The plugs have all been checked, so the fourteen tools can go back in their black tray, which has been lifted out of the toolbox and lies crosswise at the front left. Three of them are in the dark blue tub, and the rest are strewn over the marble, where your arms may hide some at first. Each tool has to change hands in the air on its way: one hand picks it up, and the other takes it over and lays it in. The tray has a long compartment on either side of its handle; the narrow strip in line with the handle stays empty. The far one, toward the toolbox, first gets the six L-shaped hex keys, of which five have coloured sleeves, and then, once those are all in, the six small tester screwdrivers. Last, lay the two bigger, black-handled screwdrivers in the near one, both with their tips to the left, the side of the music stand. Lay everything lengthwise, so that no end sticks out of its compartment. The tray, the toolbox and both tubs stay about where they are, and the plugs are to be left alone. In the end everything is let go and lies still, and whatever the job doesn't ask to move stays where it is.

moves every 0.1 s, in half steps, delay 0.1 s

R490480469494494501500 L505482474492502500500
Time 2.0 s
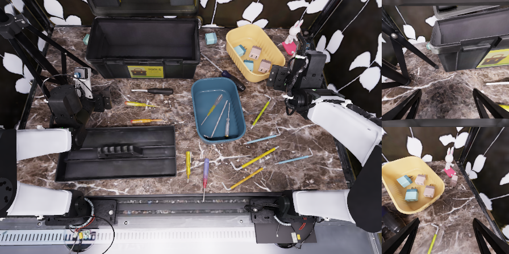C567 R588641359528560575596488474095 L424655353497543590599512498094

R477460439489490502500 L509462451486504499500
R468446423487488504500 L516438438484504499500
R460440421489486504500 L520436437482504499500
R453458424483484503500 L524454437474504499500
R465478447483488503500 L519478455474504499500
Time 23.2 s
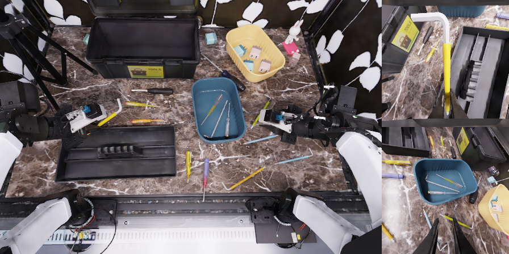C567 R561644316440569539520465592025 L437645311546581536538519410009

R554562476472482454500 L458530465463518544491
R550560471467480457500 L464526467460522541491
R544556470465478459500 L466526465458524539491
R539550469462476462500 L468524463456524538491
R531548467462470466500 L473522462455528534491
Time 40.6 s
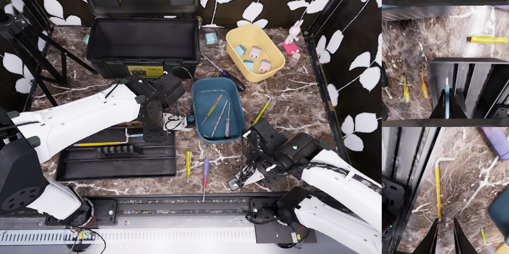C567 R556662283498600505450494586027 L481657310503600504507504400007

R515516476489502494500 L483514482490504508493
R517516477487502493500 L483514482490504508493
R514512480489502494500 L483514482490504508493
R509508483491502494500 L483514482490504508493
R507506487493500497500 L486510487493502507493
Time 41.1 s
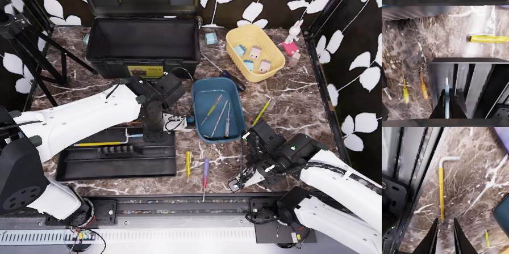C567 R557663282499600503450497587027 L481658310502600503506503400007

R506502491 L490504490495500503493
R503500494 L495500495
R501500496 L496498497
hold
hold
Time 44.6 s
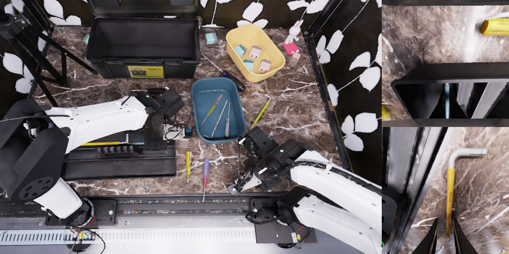C567 R559673279502600497450504586019 L479672307499600500505500400008

R491506517507500505490 L502500502500500500506
R488506522511502506493 L502496502
R488506522511502506493 L502498502
R488506522511502504493 L502498502
R488506522511502506493 L502498502
R481474523512504510493 L509472506502498492500
R475442526513508515493 L515446509502496488500
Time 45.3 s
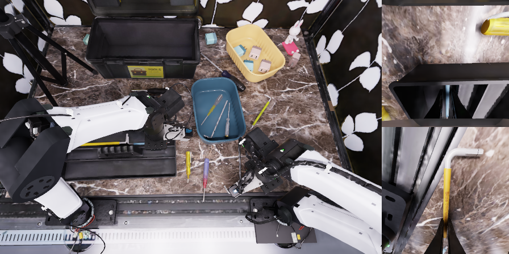C567 R560673278503600495450505586008 L479672307499600500505500400016

R463422534515518527493 L517432509505490474500
R459412535513526537493 L513426507507486463500
R458420531508530542493 L506426501507482452500
R454424528506528544493 L501436496505482450500
R447426533505528548493 L503440494506484448526
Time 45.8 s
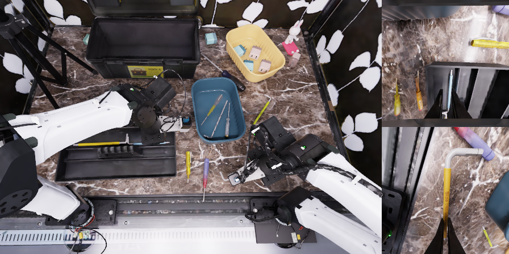C567 R554660284485599506461489591008 L481661310517598504512502401016

R440424539506526552493 L509440496506486446526
R434424546508526554493 L513436498509490443514
R429422554510524557493 L515432499509492441500
R421420562511522559493 L516430501511494441500
R417418570513522561493 L520428504511496441500
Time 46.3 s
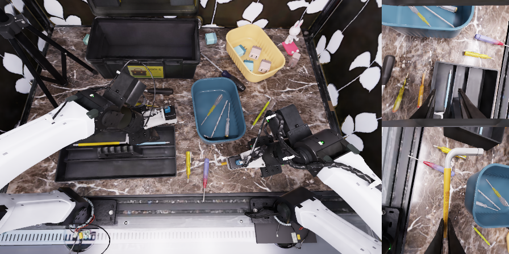C567 R546651289460591510481481596007 L480651309546588511522501402041

R413418573512518563493 L521426506511498441500
R412418575510516563493 L523426506513502441500
R429426564511512551493 L520442504511504453500
R429424564512510553493 L522438504513506454500
R426418567513510558493 L521430506516508450500
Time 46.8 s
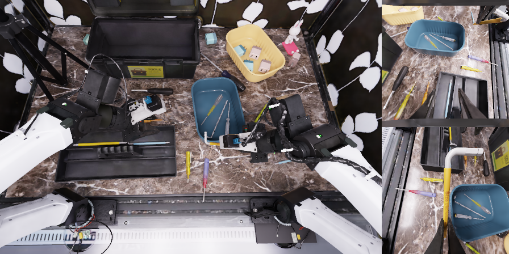C567 R534643298437576516497477597007 L481641311569570517525499403041

R419416570512508563493 L521420506519508445500
R420418568512504567493 L523412506521510441500
R423422561510498567493 L529408506525516442500
R426420557509494569493 L531406506527520442500
R429416552512490567493 L536404503531522445500
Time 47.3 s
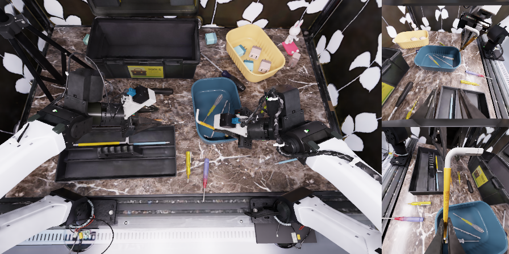C567 R522636308418553519509478597007 L484630314587546520522500402041

R434414545515486568493 L536406501532524447500
R440414535518478567493 L541412498534528451500
R446416528520474565493 L544418494535528454500
R460422519521478549493 L532438490527522466500
R461424513524474545493 L532446484530524469500
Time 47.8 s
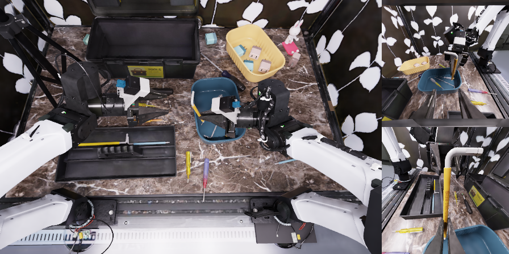C567 R511632315404523512509484598007 L491618316598517513511510401041

R462424509525472541493 L529452485532524471500
R461438511522474535493 L529464485529522475500
R466438508521482526493 L527470485522514482500
R467430504525488521493 L523468484517508487500
R467436500523492517493 L521472486512504492500
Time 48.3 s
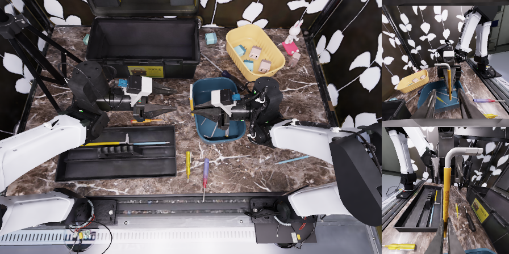C567 R506628318400506501500483599007 L497613316600503503502522402041

R471450503516496511493 L518478493507502493500
R473456505513498509493 L519476497507500495500
R473454505511502508493 L522470500507498495500
R476460508509502508493 L516470499507498495500
R484466507507504505493 L510478500505496497500
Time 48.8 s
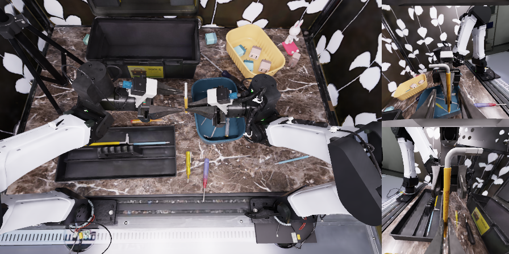C567 R502623316400503497496478597007 L501610314600501499499524403041

R490468510509504506493 L504486503
R490470510509504506493 L504488503
R490468510511504508493 L502486500
R490466510511504508493 L502486500
R492470509509504506493 L502486498
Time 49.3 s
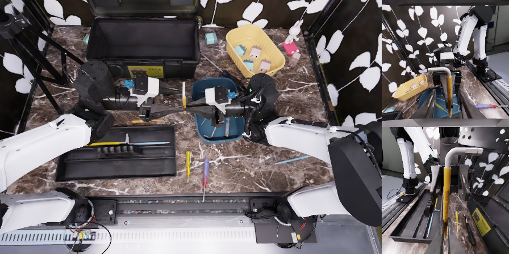C567 R501622317400503497497478598007 L501610314600501500500524403041

R495480505507502505493 L500486498
R498488502 L500486498
R500492500 L498488498
L498490498
L500494498
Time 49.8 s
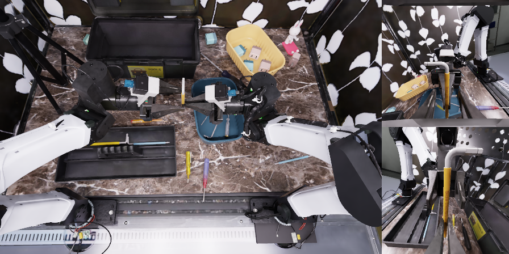C567 R500619318400500498499474597007 L502609314600501501501525403041

hold
hold
hold
hold
L500500500500500500460
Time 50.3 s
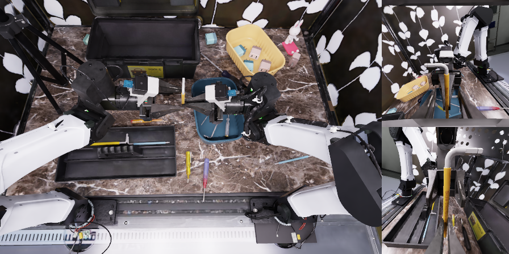C567 R500619318400500498499474597007 L502608314600500501501526403041

L500500500500500500460
L500500500500500500481
L500500500500500500493
L500500500500500500493
L500500500500500500493
R500502500500500498522
R500502500500500498522
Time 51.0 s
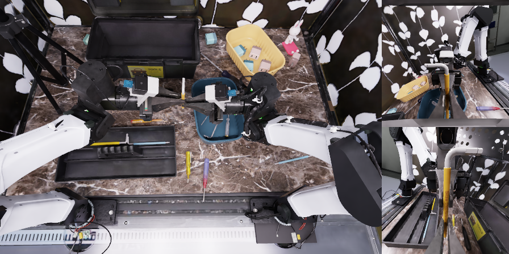C567 R500619318400500498499474597009 L502608314600500501501526403008

R500502500500500500517
hold
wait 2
R527510495501506496500 L474512499500496502493
R556522494503510494500 L449524498499494506493
R557524490501510494500 L450526497497494506493
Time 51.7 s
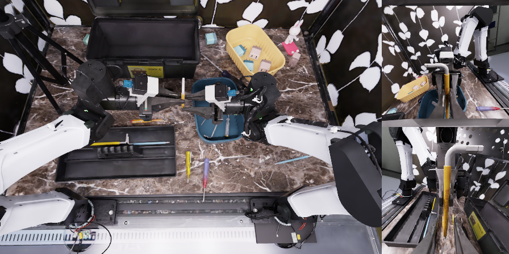C567 R501620317400500499499474597028 L501608314600500502502526404008

R565532488502518488500 L438542494494486511493
R569540481501522484500 L435556490491482517493
R569542481501524484500 L432560491490480519493
R572548483502528480500 L432562491490478522493
R575558482499530475500 L430572491487476528493
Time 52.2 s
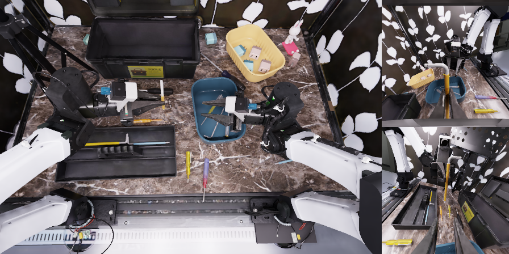C567 R514622315401505512510468594028 L488610314599505514512528405008

R569558481497528475500 L436574492485478526493
R572560475495528473500 L435580490484478530493
R574568473492528470500 L431586487482478531493
R568570472489526471500 L438582486482480529493
R569572468488524469500 L436580484482482529493
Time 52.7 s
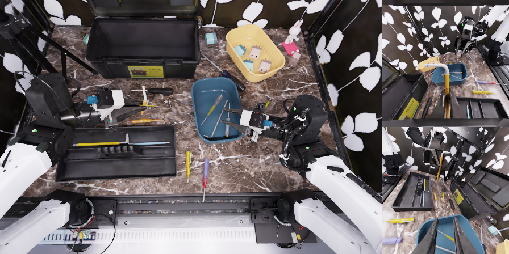C567 R528625312407516532524459588028 L476617314593519530524528407008

R572578463484524464500 L434580481481484533493
R564572465484520468500 L440570482482486529493
R567570460482518466500 L440562482486488532493
R571568459482518464500 L436560482488488532493
R562554465486514469500 L446552484488490528493
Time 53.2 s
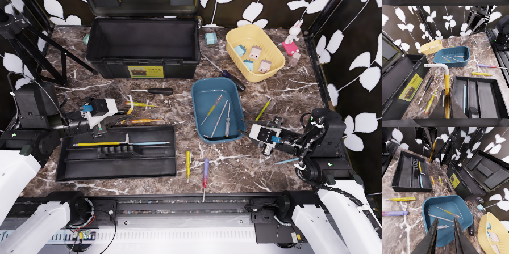C567 R542633308418533547530454583028 L463627313584538540531527409008

R561550459486510467500 L446554482486492530493
R563550457487508463500 L447552480485492534493
R554542461488506469500 L452544483487494528493
R557544458486504467500 L450550482484494532493
R561548457483502462500 L448554482481494535493
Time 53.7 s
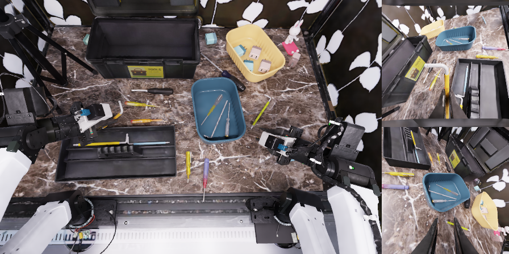C567 R556639304434551556529449581028 L453634312571555545533530411008

R548540464483500470500 L460544484483496527493
R546540462482498468500 L459544482480498531493
R548542460480496464500 L457548482479496535493
R558542460476498457500 L453550481476498540493
R560542461472496456500 L451552478473498544493
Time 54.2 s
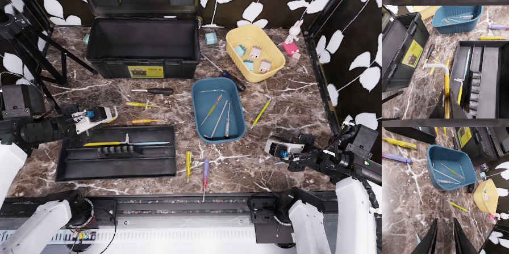C567 R568645301452568555520448583028 L445640312555571543531531410008

R555542460470494456500 L455550479469502543493
R552542461468494455500 L458548476469504545493
R546540462464492456500 L462546474465506544493
R544536464461490460500 L464544473465508544493
R539532465458488462500 L467542471463508542493
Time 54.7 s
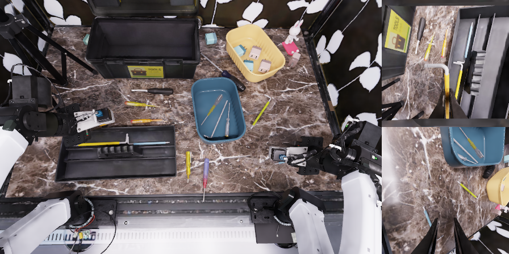C567 R579651297474587543503457590028 L437646312533588533523526406008

R537532464457488461500 L467540469462510542493
R531530465454484465500 L471538470460512539493
R529528465453482469500 L473536470458514539493
R522528470452484473500 L479536472459514535493
R518528471452482473500 L483534470461514533493
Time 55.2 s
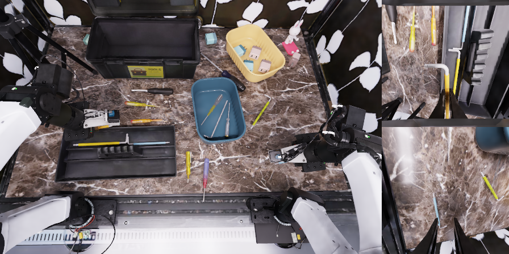C567 R585656295491598519485480597028 L433651312511598515511514402008

R509526473465488481500 L487532471469510523493
R507522475478496488500 L489530471477504514493
R504518478487502493500 L491528472482500507493
R500518480488502498500 L495524473483500503493
R495522475487502502500 L496528469481500503493
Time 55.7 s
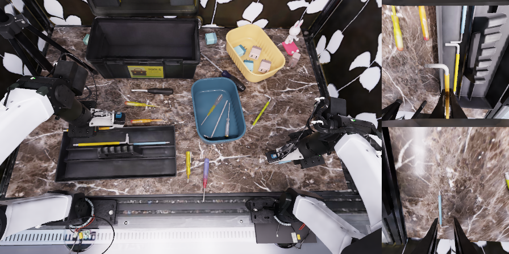C567 R587660295501600506477494597028 L432654312501600508505508400008

R494528468485502501500 L497534465481500503493
R492530466485502503500 L497536465482500501493
R494524468485502503500 L497532463482500501493
R493518472487502504500 L499526465484500501493
R493516472487502504500 L498524467484500501493
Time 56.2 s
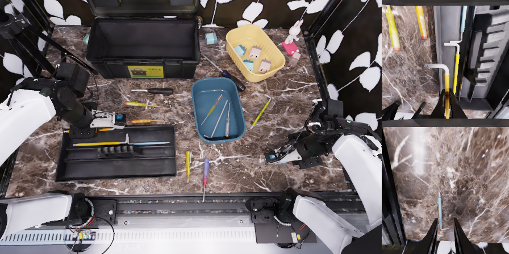C567 R587662295502600506477495597028 L432656312500600507505507400008

R493516470487502504500 L498524467482500501493
R492516468485502503500 L497522465482500501493
R492516468485502503500 L497518471484500501493
R493512472487502504500 L499512475488500500493
R494506478489500502500 L499504485492500498493
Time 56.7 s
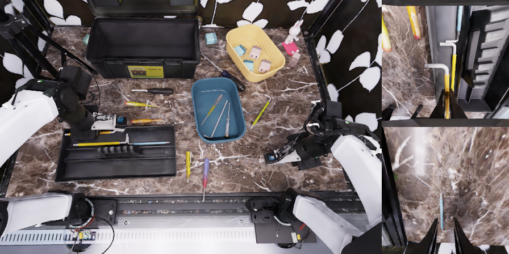C567 R587663293501600504478497597028 L432658310500600503505503400008

R497502485494500501500 L500502490
R498502491 L501500494
R499500496
hold
hold
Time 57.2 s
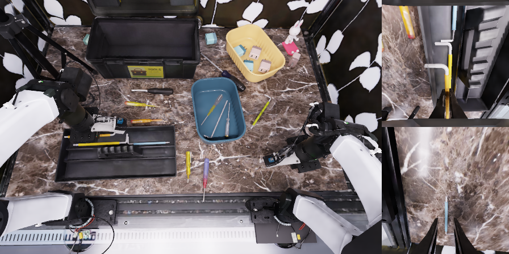C567 R586664291500600500478500598028 L432659308500600500505500400008

hold
hold
hold
hold
R502516509 L500524508
R504532513 L499546514
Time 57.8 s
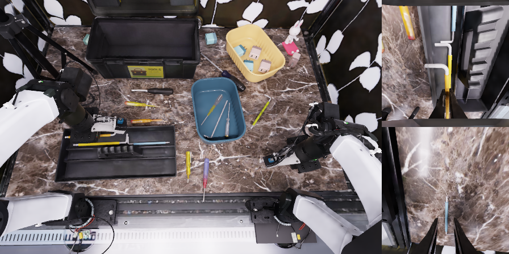C567 R586664291500600500478500598028 L432659308500600500505500400008

R504542513 L500556512
R504542511 L500550512506500501493
R504532513506500499500 L501532516510500500493
R504526513506500499500 L501524516510500500493
R504522513 L501516516510500500493
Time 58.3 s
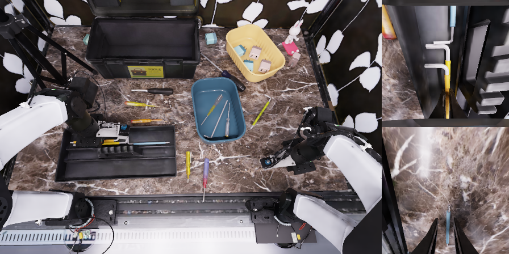C567 R586671290500600498478502598028 L432668307500600497505497400008

R502520509 L500512512508500500493
R503514507 L500506512
R503508507 L500500512
R502506509 L500500510
R503506507 L500500508
